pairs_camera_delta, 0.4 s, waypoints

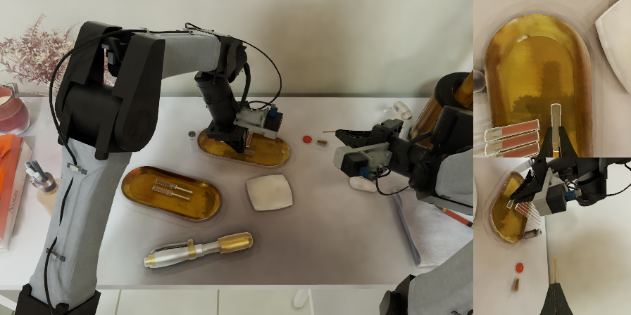R 200 -44 620, -71 -39 59, 8 -87 -48, 2. L 8 -22 729, 31 69 65, -32 72 -62, 8. Camera 573, 0 -62 -78

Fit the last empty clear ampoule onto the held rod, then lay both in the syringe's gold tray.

R: position x=-7 y=-7 z=+15 rotation rx=-1.8 ry=+2.9 rz=+4.9 grip=-2 | L: position x=+2 y=-32 z=-32 rotation rx=+5.3 ry=+1.6 rz=-1.5 grip=-5
